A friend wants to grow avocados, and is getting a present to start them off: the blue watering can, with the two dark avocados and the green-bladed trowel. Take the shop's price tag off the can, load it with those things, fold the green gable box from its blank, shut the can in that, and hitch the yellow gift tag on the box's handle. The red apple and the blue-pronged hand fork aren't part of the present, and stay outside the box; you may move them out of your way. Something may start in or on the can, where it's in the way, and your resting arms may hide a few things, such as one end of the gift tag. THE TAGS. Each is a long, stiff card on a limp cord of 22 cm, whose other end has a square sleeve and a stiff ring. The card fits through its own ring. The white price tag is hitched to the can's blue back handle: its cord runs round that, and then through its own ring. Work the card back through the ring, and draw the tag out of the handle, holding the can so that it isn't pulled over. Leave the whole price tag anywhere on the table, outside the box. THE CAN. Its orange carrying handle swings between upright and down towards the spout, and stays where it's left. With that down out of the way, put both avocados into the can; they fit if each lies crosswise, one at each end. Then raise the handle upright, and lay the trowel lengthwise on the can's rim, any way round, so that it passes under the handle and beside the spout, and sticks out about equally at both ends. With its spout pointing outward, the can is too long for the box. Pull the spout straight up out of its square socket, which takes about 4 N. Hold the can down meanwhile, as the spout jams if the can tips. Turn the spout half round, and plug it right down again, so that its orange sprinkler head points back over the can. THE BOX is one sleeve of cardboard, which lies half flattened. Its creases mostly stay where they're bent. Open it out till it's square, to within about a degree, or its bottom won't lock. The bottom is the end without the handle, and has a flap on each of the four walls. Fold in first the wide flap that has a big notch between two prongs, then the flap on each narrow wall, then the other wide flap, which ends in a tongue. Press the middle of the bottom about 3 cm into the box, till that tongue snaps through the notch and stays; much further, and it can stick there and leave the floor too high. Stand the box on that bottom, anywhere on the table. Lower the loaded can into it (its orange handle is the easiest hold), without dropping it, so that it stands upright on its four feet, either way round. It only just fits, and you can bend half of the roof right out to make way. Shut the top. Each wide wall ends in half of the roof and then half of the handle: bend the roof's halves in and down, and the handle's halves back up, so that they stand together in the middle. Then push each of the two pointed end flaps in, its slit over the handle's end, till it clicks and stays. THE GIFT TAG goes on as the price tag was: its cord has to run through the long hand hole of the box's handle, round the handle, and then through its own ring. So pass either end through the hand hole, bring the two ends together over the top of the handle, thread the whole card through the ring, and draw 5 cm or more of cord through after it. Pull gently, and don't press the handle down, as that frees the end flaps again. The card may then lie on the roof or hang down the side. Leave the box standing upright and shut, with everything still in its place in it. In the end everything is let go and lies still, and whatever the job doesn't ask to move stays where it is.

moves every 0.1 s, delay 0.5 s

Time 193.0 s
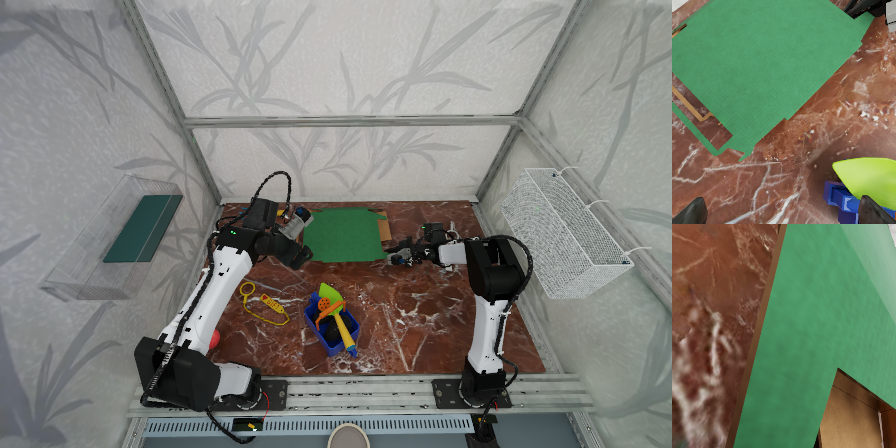C550 R549712397417545533484425564003 L480657365542577547573502431083

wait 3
R497500493495502500498
R494499487491505501498
R491499481487508501498
R490499475483510501498
R490498473481511501498
R491498473480512502498
R493499474480512502498
R494499475480513502498
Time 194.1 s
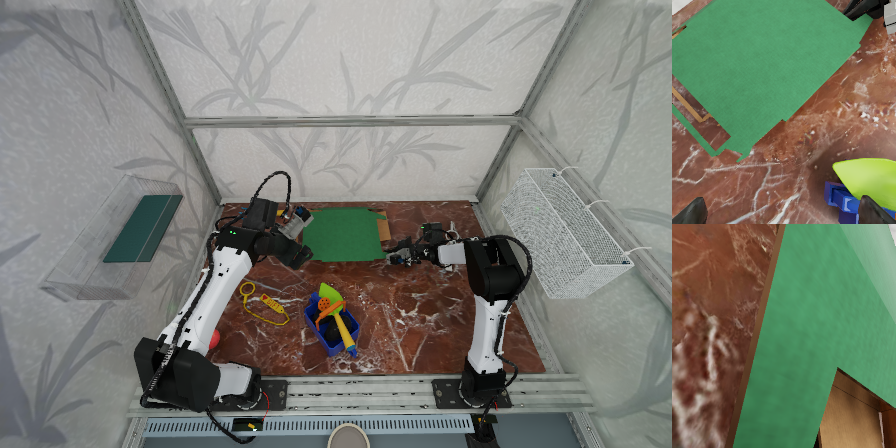C550 R548712396418546534485425565003 L480657365542577548573503431083

R494499475480513503498
R494499475480513503498
R494499475481513503498
R494499476481513504498
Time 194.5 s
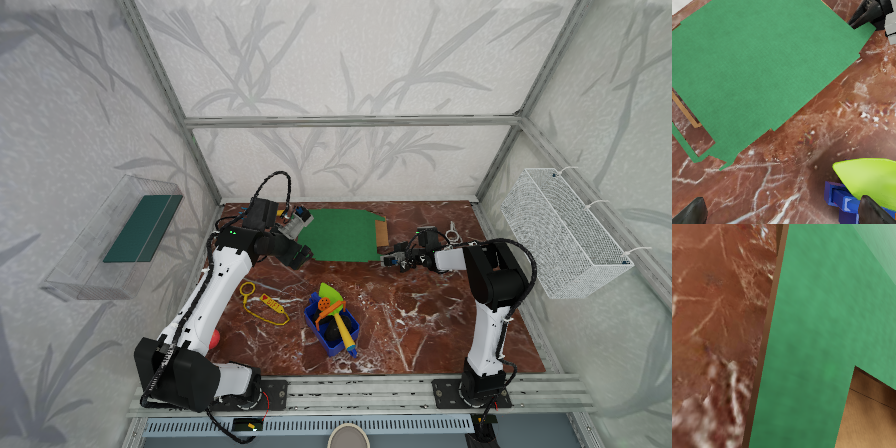C550 R543711390420550534491435575003 L480657365542577548573503431083

R494500476481513504498
R494500476481513504498
R494500476481512505498
R494500475481512505498
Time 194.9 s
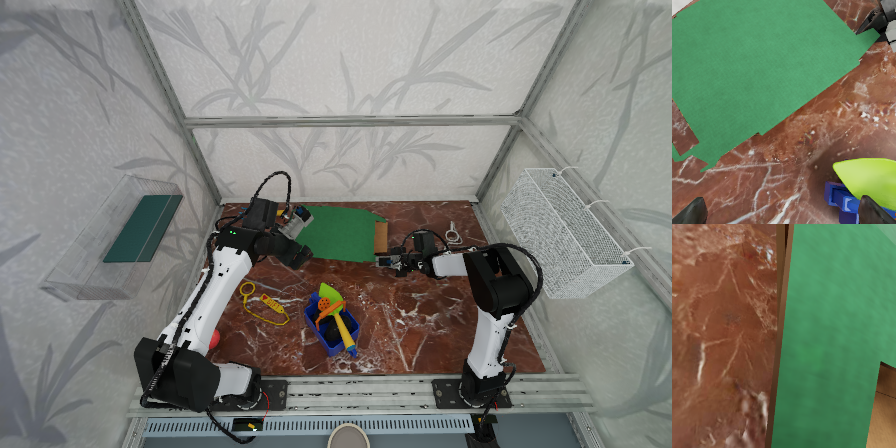C550 R540711385422553534500447585003 L480657365542577548572503431083

R494500476481512506498
R494500475482512506498
R494501476482512506498
R494501476483511506498
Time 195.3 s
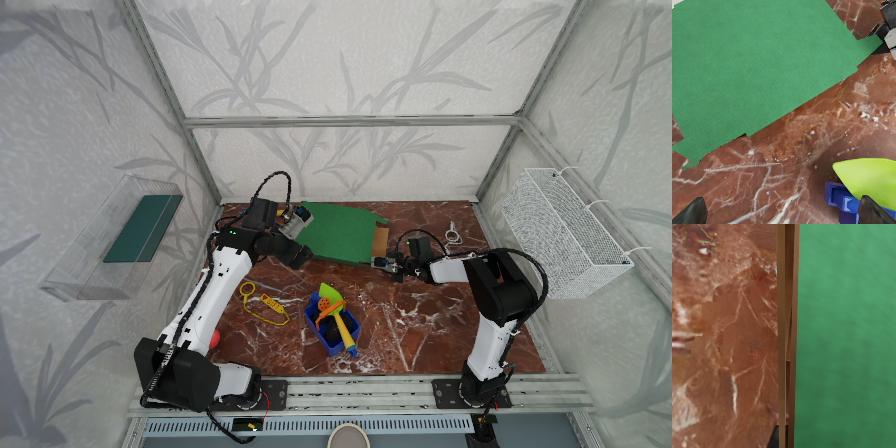C550 R536711379424555533510459591003 L481657365543577548572503431083

R494501478484511506498
R495501479485510506498
R497501483489507504498
R498501484489506504498
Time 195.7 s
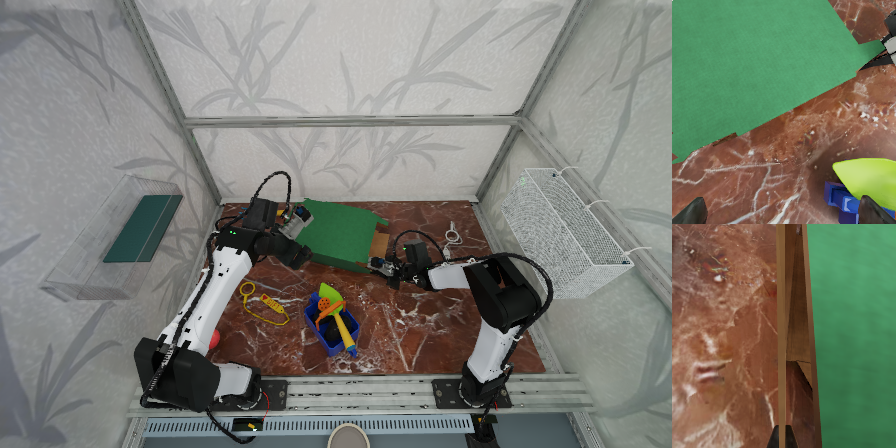C550 R533710374424556533521473594003 L481657365543577548572503431083

R498501484490505504498
R497501483490505504498
R497501482490505504498
R497501482491505504498
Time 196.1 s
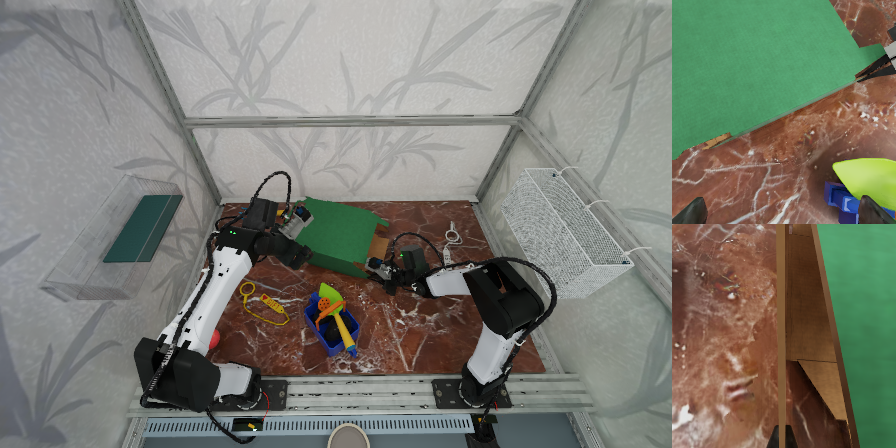C550 R531710370424556533530485594003 L481657365543577548572503431083

R497501482491504504498
R499501484492503503498
R500501488494502502498
R502501489495502501498
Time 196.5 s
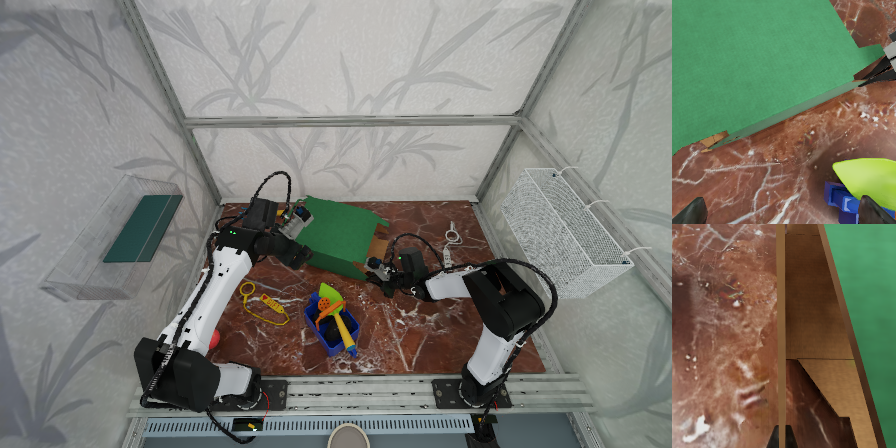C550 R530711368424556534536492593003 L481657365543577548572503431083

R502501490496501501498
R502501490496500501498
R502501490496500501498
R502501490497500501498
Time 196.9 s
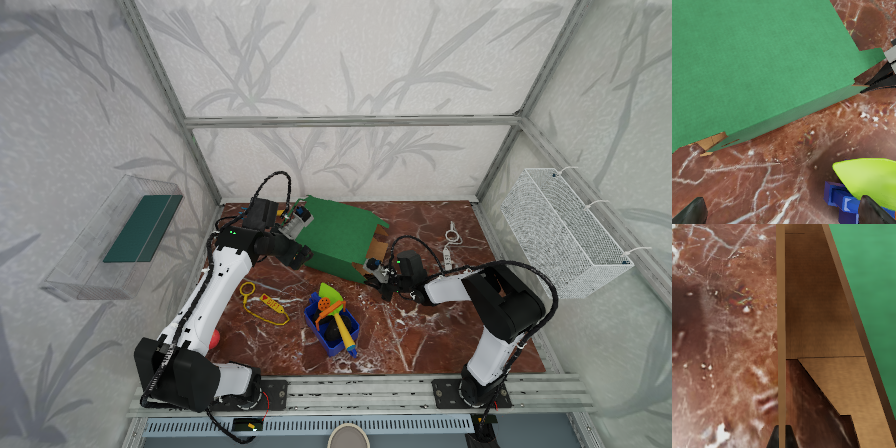C550 R528711366424555534539498592003 L481657365543577548572503431083

R502501490497500501498
R503501490497500500498
R502501490497500500498
R502501490497500500498
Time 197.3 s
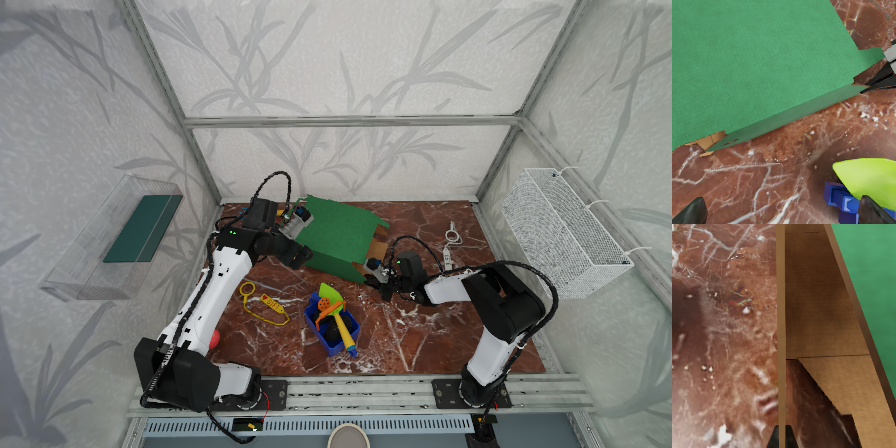C550 R528711366424555534540499592003 L481657365543577548572503431083

R502501490497500500498
R502500490497500500498
R503501490497500500498
R502501491497499500498
R502501493
R502501493
R502501493
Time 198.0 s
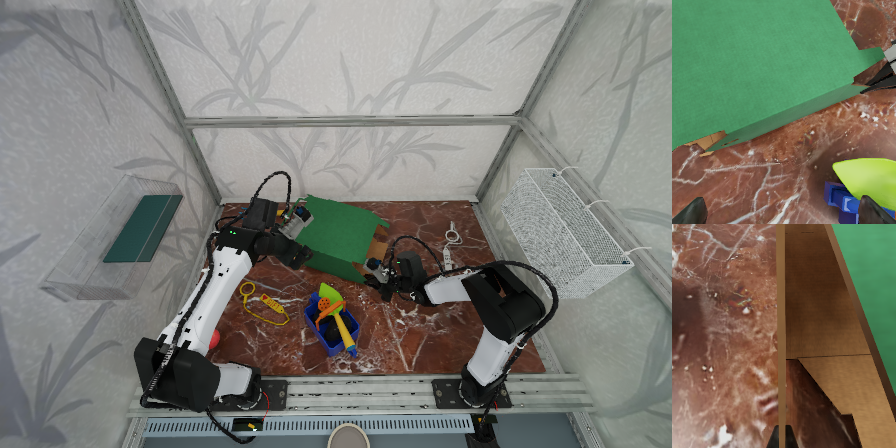C550 R528711366424555534540500591003 L481657365543577548572503431083

R502501493
R502501493
R502501493
R501501494
R501501496
R500501497
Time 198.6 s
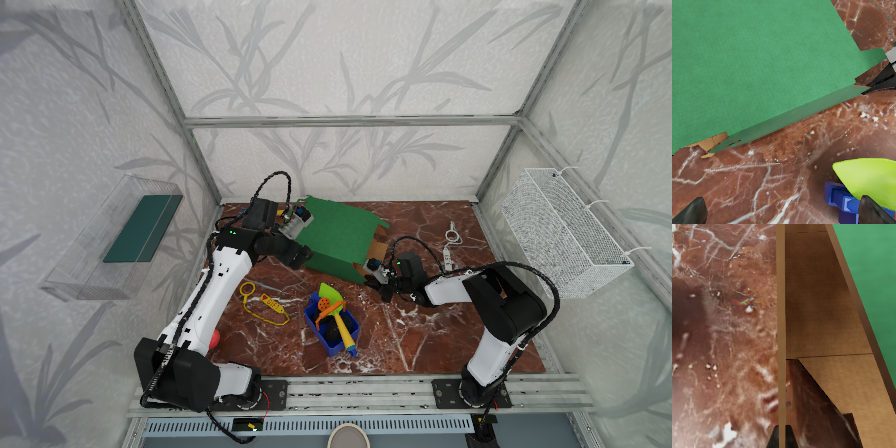C550 R528711365424555534540500591003 L481657365543577548572503431083

R500501497
R500501497
R500501497
R500501497
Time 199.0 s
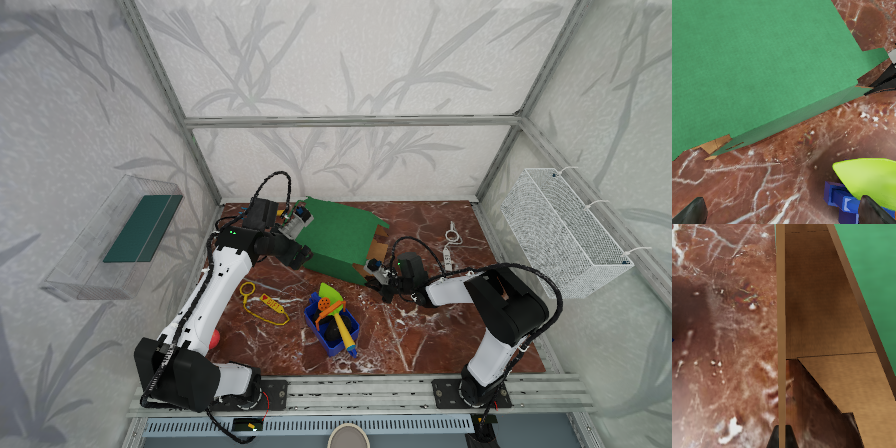C550 R529710364424556533540501591003 L481657365543577548572503431083

R500501497
R500501497
R500501498
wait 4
R501501499501500500498 L507506510499497500500
R500500499502500499498 L515512520498494501500
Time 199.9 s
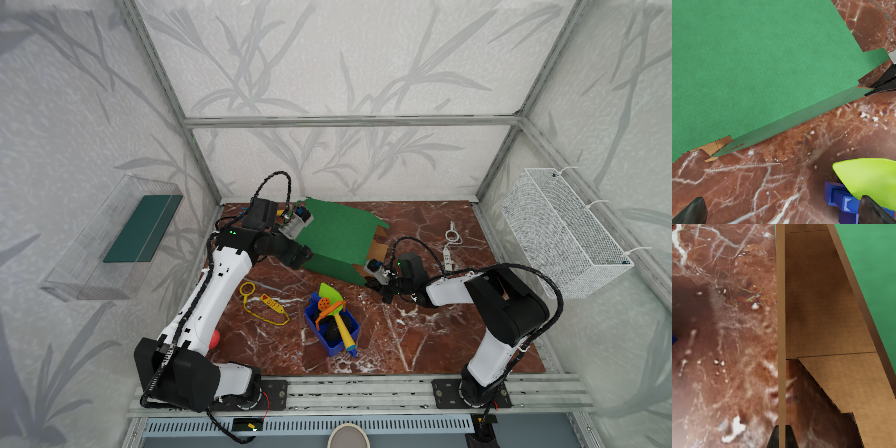C550 R528710363424556532540502592003 L481657365543577548572503431083

R500500500 L522518530498492501500
L525520537499490501500
L524514542501488501500
L523507544504487501500
L525504546505486500500
L525506545504486500500
L525508544503486500500
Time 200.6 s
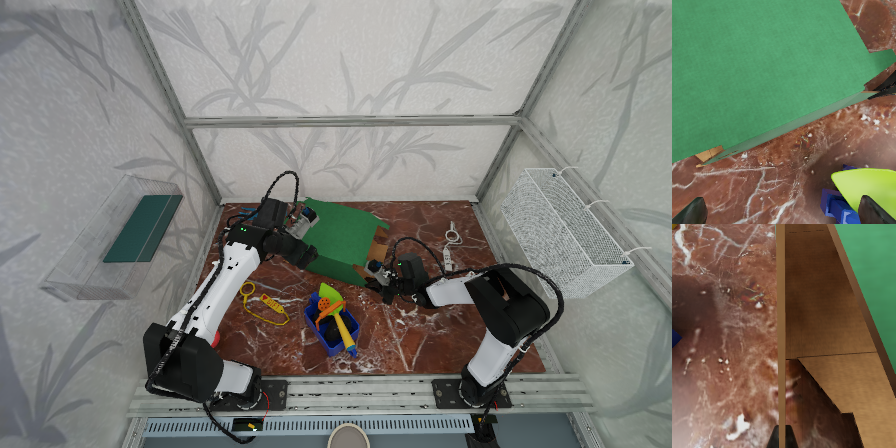C550 R529711363423556532540502592003 L485663368540580544574500432083

L525510544503486500500
L525510543503487501500
L525510542503487501500
L518504532504490500500
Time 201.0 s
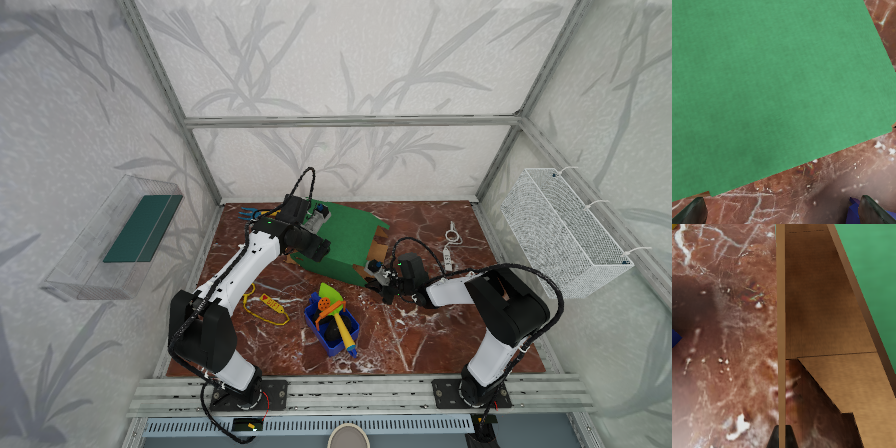C550 R529711363423556532540502592003 L492670378535582545579500439083

R501500502 L515505527504490500500
R501500502 L513505524503491500500
R501500502 L514504525504492500500
R501500502 L512509520503494500500
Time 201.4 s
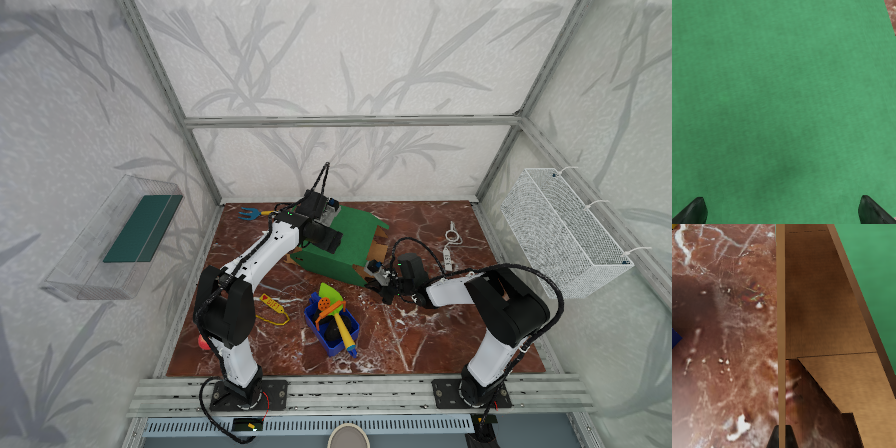C550 R528711363423556532539502592003 L500676388529584546584500446083

R501500502 L507511514503495500500
R501500502 L505508512504496500500
R501500502 L505505510504496500500
R501500502 L504506507503497500500
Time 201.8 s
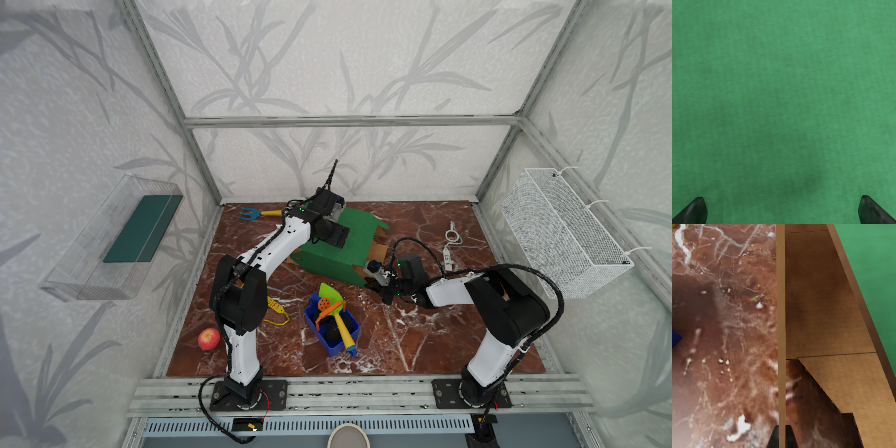C550 R528710363423556532539501592003 L504679394526584548588501452083

L503509506502497501500
L503511505
L503511504
L502511502
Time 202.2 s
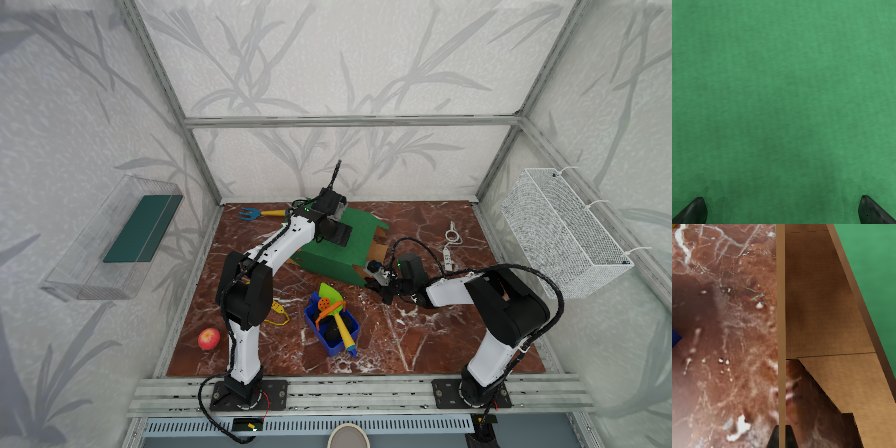C550 R528710363423556532539501592003 L505681397525583549589501454083

L502510501
L502508501
L502507500
L500508498
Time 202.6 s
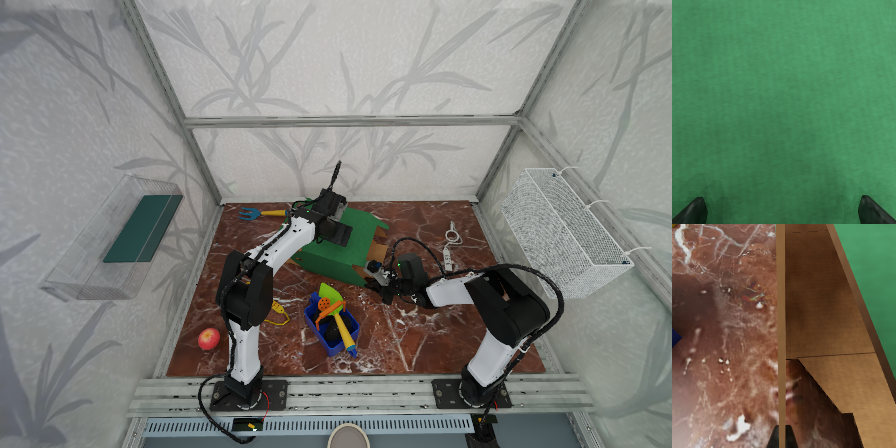C550 R528711363423556532539501592003 L505682397525583550589501455083

L500508496
L500507496
L500507496
L500508496
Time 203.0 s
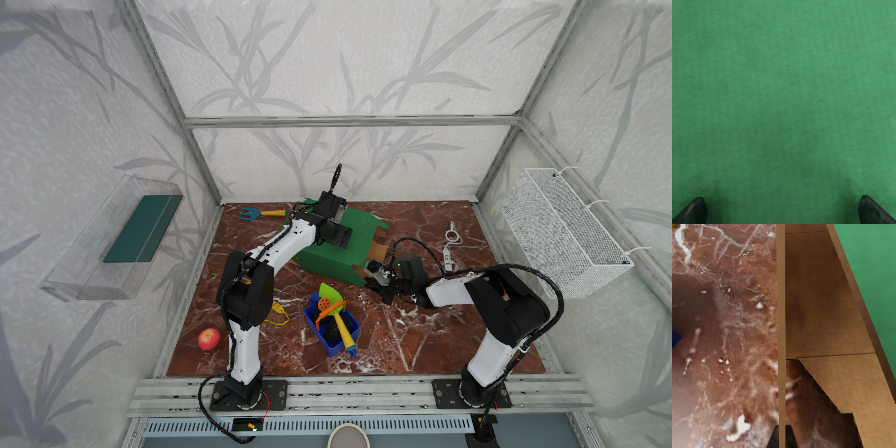C550 R528710363423556532539501592003 L505684397524582551589501455083

L500508496498498501500
L500508496
L500508496
L500508496498498501500
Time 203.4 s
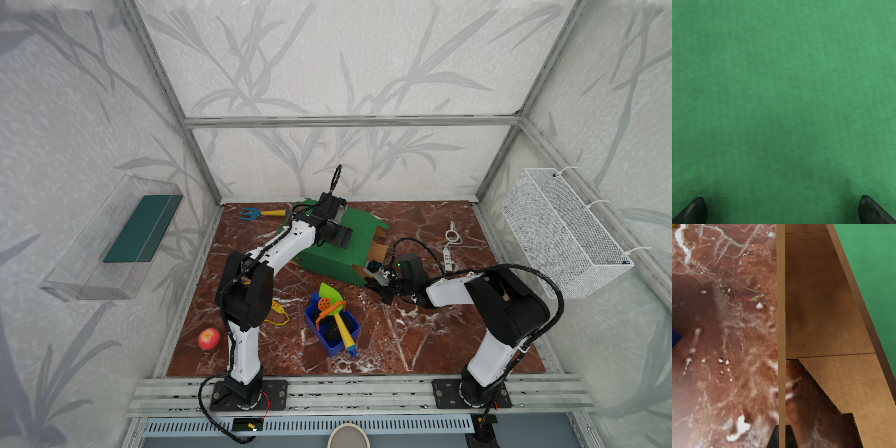C550 R528710363423556532539501592003 L505684398525581553590502455083

L500507496498498501500
L500507496498498501500
L499507497498499501500
L499507496
L499507496
R500500500500500500518 L499507498497499501500
R500500499500500500518 L500506500497499501500
R499500499500499501513 L500506501
R498498499 L500505501
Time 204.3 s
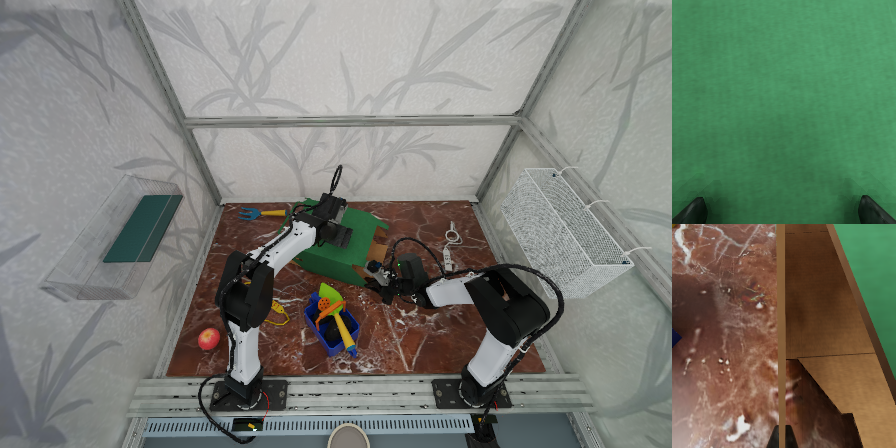C550 R528710363423556532539501592003 L505684398524581554590502456083

R505491496 L500505501
R512485492 L500505500
R518479489499499502500 L500505501
R520471488500498504500 L500506500
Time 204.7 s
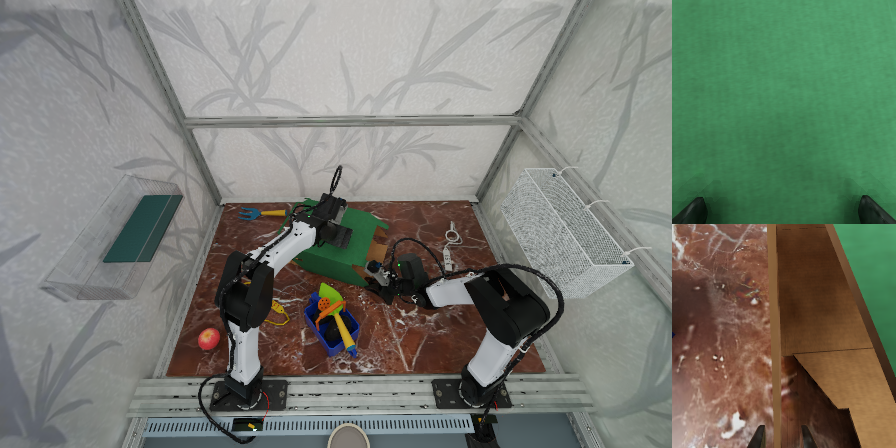C550 R529711363425557534541500591020 L505684398524581553590502457083

R517465488494500507492 L500505501
R517466487488503510492 L500505501
R514466487482505512488 L500503501
R512465488479507514491 L500501500
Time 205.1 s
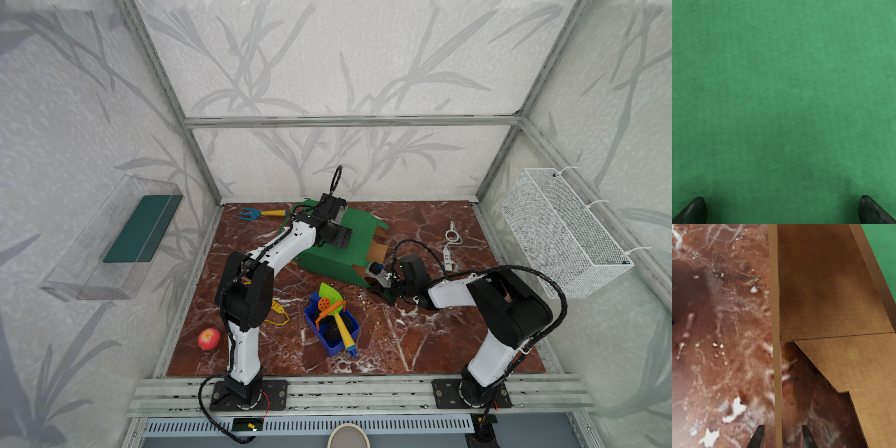C550 R532712362426559534542500591020 L505684398524581553590502457083

R507465491478508515493
R503464494477509516500
R497468497476508516500
R494472499475508515500 L501501502
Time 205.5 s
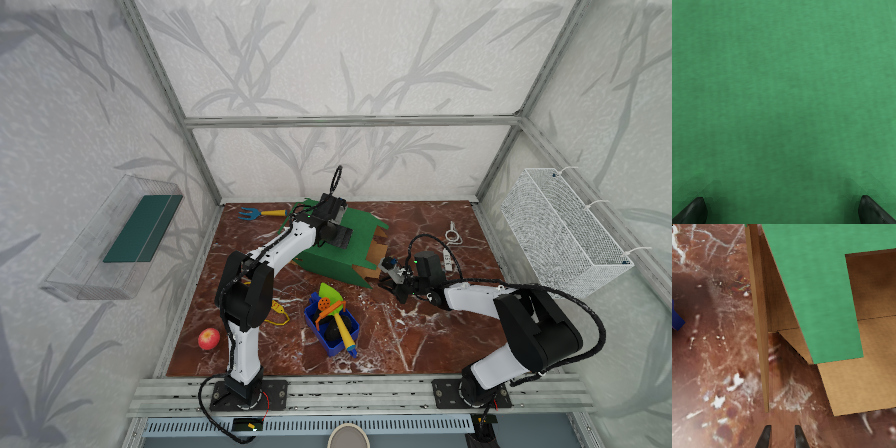C550 R540703361427557537547503588010 L505684398524581553590502457083

R491475500475508515500 L501501502
R490478501475508514500 L501501503
R490482501474508514500 L501501503
R490483502473508514500 L501501502
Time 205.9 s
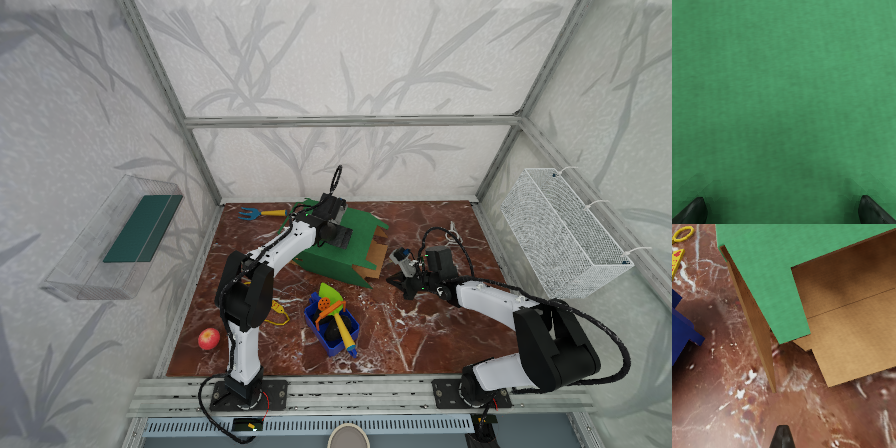C550 R545696361426557535556524579000 L505684397523582553590502457083

R489482502473508514500 L501501503
R489480503474508514500 L501501502
R489480503474508514500 L501501503
R489480503474508514500 L501501503
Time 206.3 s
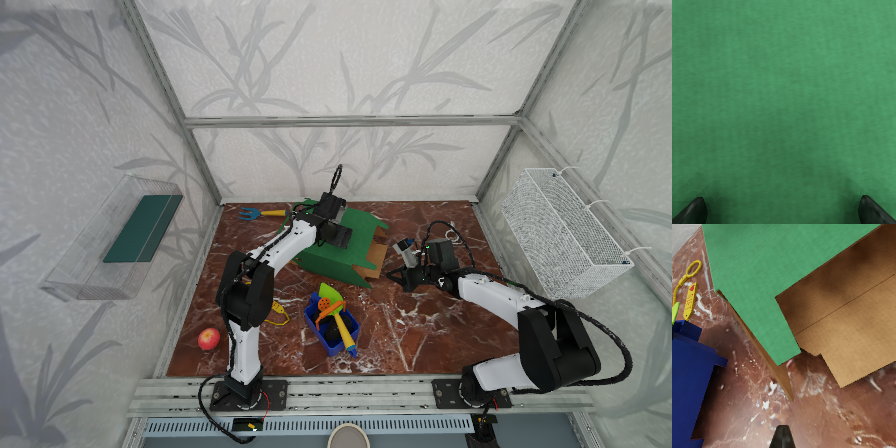C550 R544692362424557532561545565000 L505684397523583552590502457083

R489480503474508514500 L501501503
R490480503474508514500 L501501502
R490479503474508514500 L501501503
R490479503474508514500 L501501502
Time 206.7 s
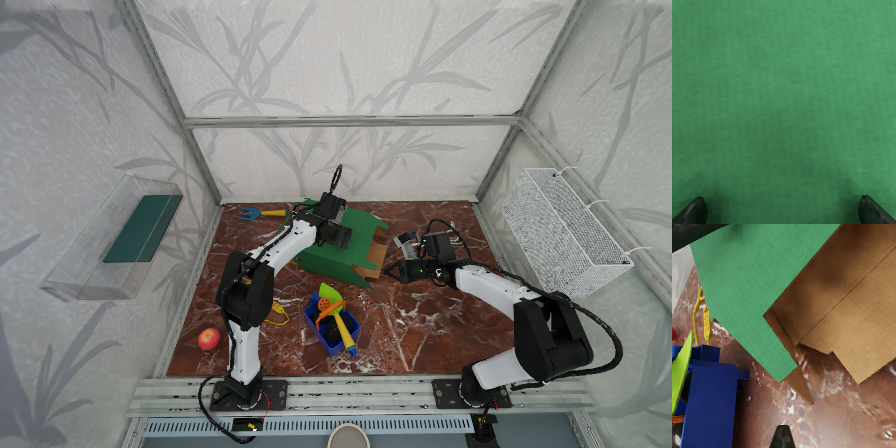C550 R543690364423557527563563545000 L505684397523583552590502457083

R487482504475508513500 L501501503
R484486505477507513500 L501501502
R486488503483504511500 L501501502
R486490502489502509500 L501501503
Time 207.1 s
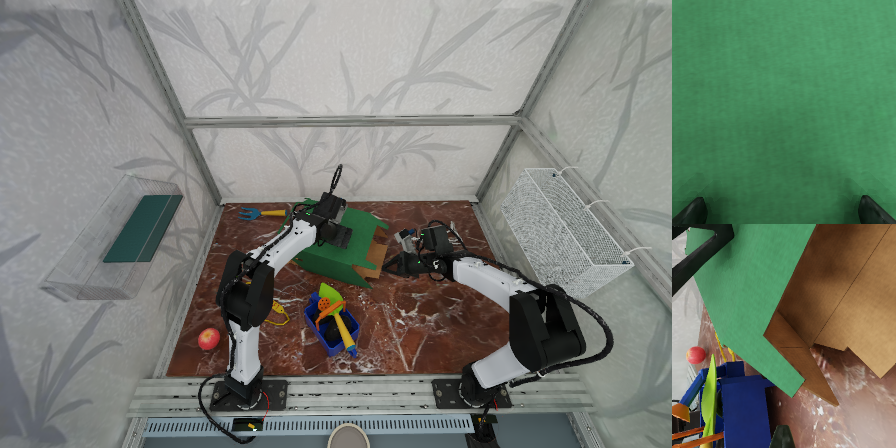C550 R541688366421557522561576522000 L505684397523583552590502457083

R486489502496499508500 L501501502
R484489502499497507500 L501501502
R484491502500497507500 L501501502
R484492502500497506500 L501501503
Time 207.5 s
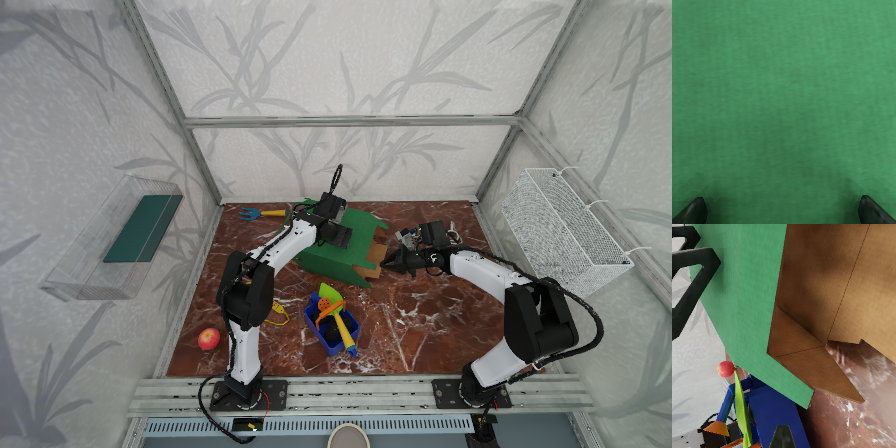C550 R540688368419555519556583497000 L505684397523583551590502457083

R485492502501497506500 L501501502
R488492501501496505500 L501501502
R490491501501497505500 L501501502
R492491500501497505500 L501501502
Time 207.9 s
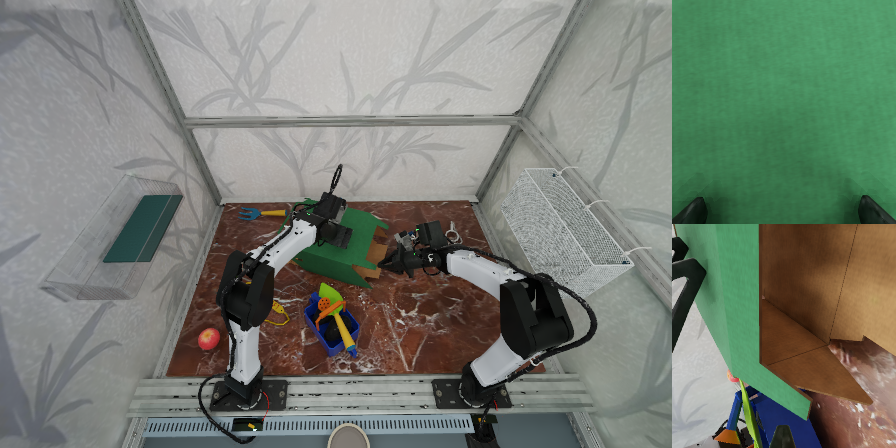C550 R538689369418555518554584489000 L505684397523583551590502457083

R492489499501497505500 L501501502
R492490499501496504500 L501501502
R492491498500496504500 L501501502
R492491498500496504500
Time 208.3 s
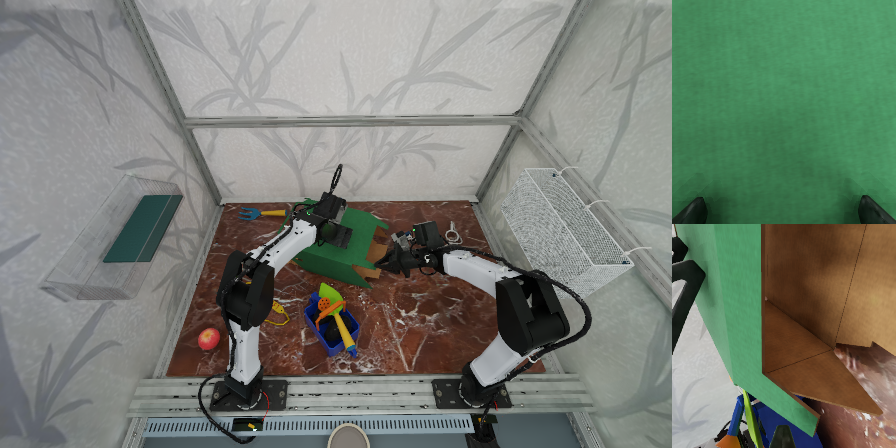C550 R536690370418554518553584489000 L505684397523583551590502457083

R492490498501496504500
R492490498501496504500
R492489498501496504500
R492490498501496504500
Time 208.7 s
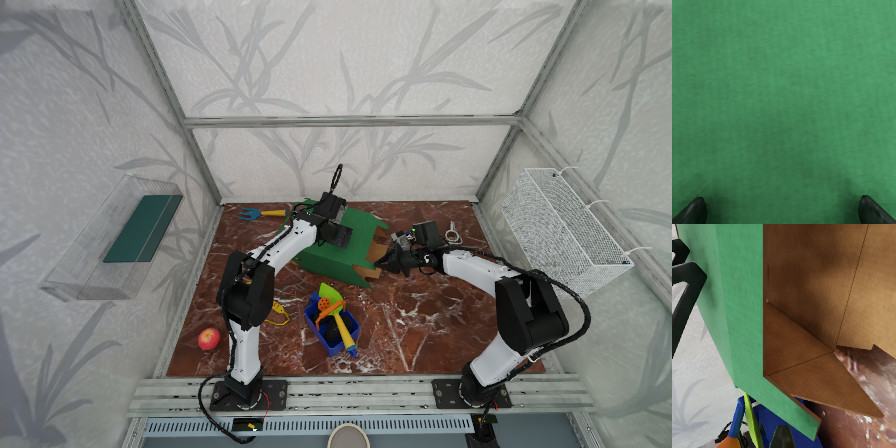C550 R536690370418554518553584490000 L505684397523583552590502457083

R492489498501496504500
R492489498501496504500
R492489498501496504500
R492489498501496504500
R492489498501496504500
R493490498501497504500
R495492499501498503500
R497495499
R498495500
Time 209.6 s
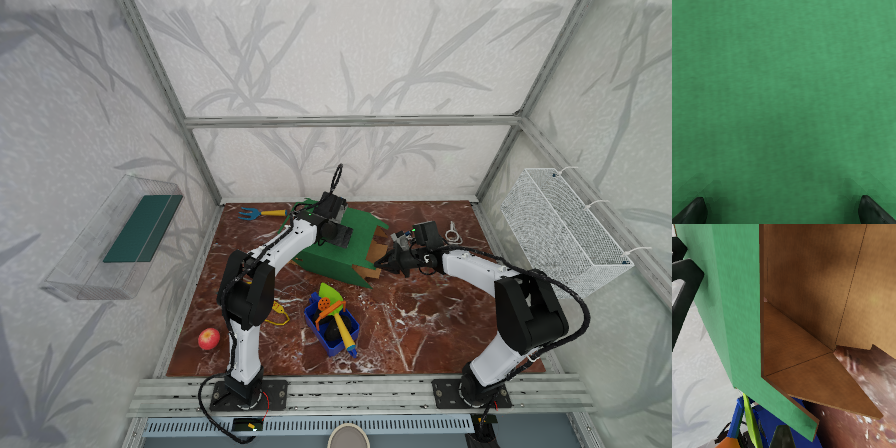C550 R536690370418554518553584489000 L505684398523582552590502457083

R499495500
R499495500
R499495500
R499496500
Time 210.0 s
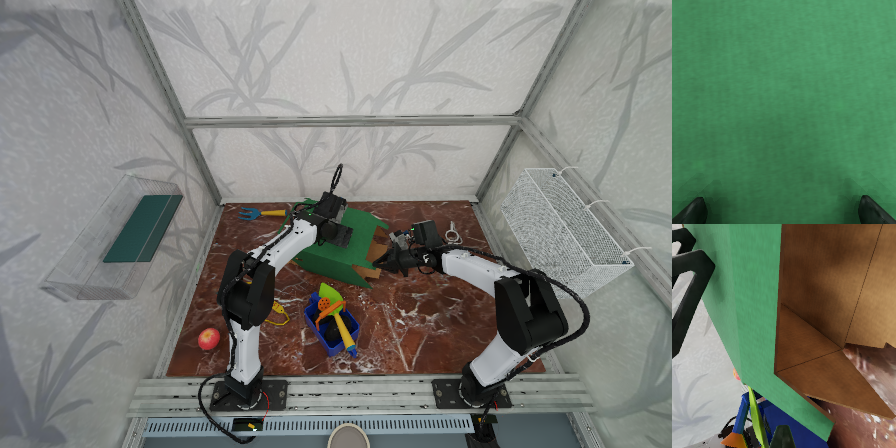C550 R534689370416552517551585491000 L505684398523582552590502457083

R499496500
R499496501
R499496501
R499496501
R499496501
R498502502 L500502499
R496508502500499502500 L500502499
R494516503 L500502499
R493523502 L500502499
R491527501499500502500 L500502499
R490528501500500504500 L500502499
R487527502500500505500 L500502499
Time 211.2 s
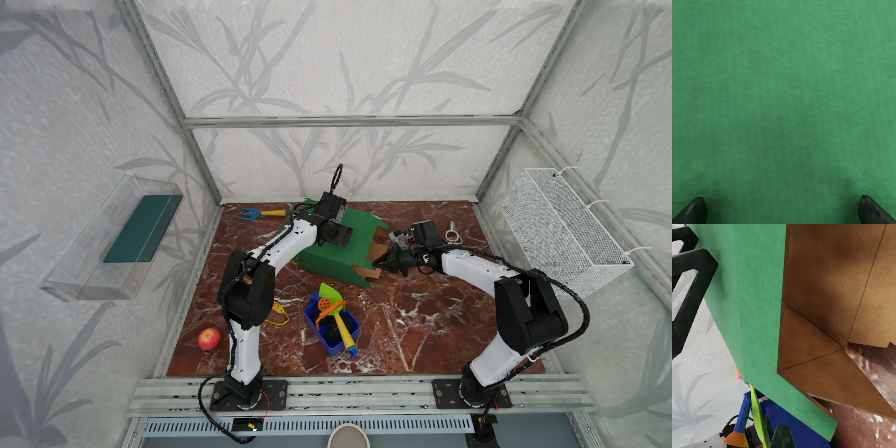C550 R534688370416551517550586491000 L505684398523582552590502457083

R484526503500500506500 L500502499
R482522504500500507500 L499502499
R482518504500500507500 L499502499
R487513502500501505500 L500502499
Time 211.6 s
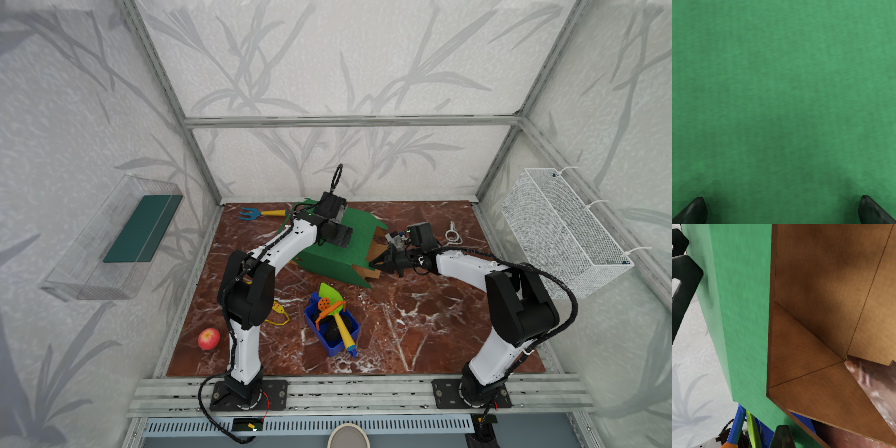C550 R531693372414549516548587493000 L505684398523582552590502457083

R488509502500501504500 L500502499
R489508502500501504500 L499502498
R489508502500501503500 L499502498
R492507501 L500502497
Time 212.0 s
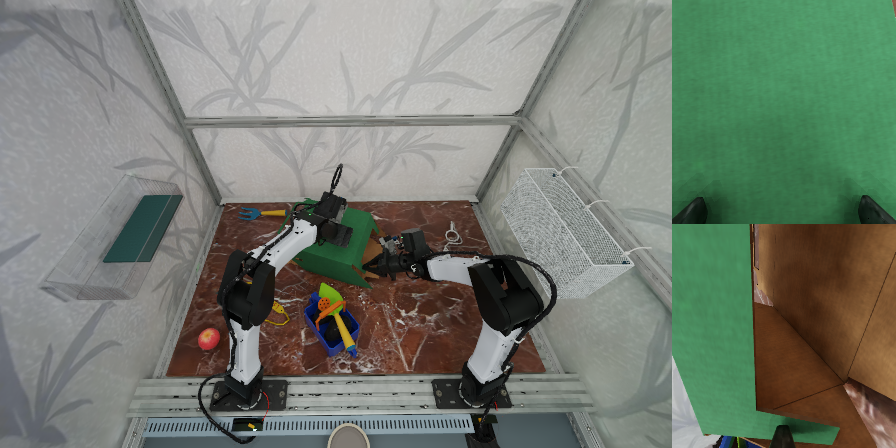C550 R525700374411543516542590494000 L505684398523582552590502457083

R493506501500501502500 L500502497
R493505502501501502500 L500502497
R491505503501501502500 L500502497
R491505504501501502500 L500502497
